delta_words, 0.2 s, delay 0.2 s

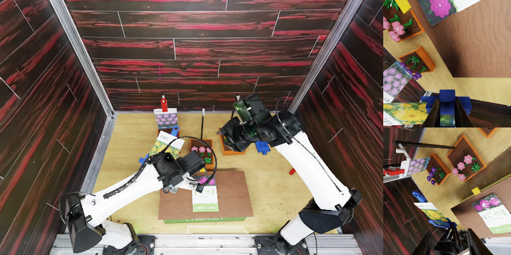R 112 558 405, -45 79 42, 57 61 -55, 46. L -76 700 328, -14 88 46, -41 37 -83, 20. Camera 914, 0 78 63, 100 0 0

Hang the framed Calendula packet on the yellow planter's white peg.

R left 22 down 14 away 31 tipnear 5 cw 15 tipleft 3 open 1 L left 5 up 9 away 16 tipaway 9 cw 16 tipleft 10 close 12
